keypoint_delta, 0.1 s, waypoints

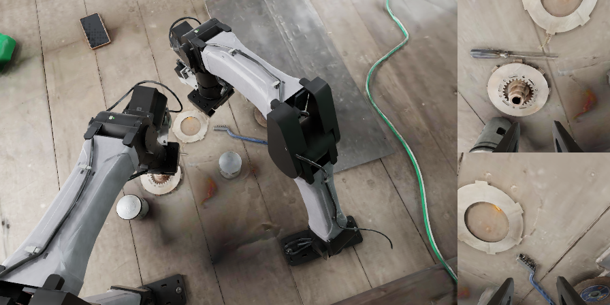R -40 624 323, 2 100 -1, 66 0 75, 46. L -156 599 158, 1 100 6, 100 -1 -5, 37. Camera 688, 0 95 30, 100 0 0

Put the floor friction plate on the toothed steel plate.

R466517499497499499499500498 L467481478494501491503500492
